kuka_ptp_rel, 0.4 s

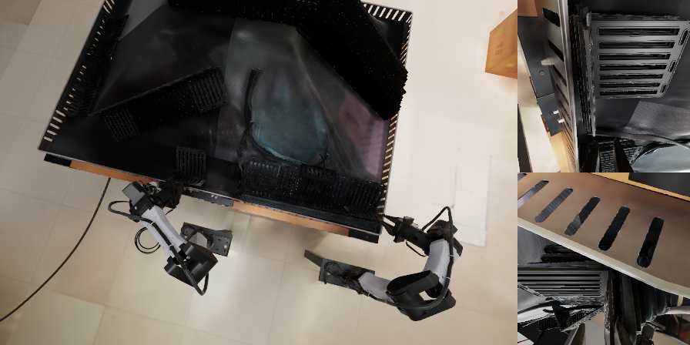R joints -40 94 60 -66 -45 39, 263 -373 117, 36 62 -69, -90 3 -44, 22. L joints 61 69 48 -59 39 -35, 194 445 145, 62 -18 -77, 79 12 60, 11. Camera 116 105 1134, 20 5 -98, 24 -97 0

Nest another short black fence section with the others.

R: PTP_REL {A1 0.07, A2 -0.34, A3 0.10, A4 0.03, A5 -0.13, A6 0.14}
L: GRIP(10.3)
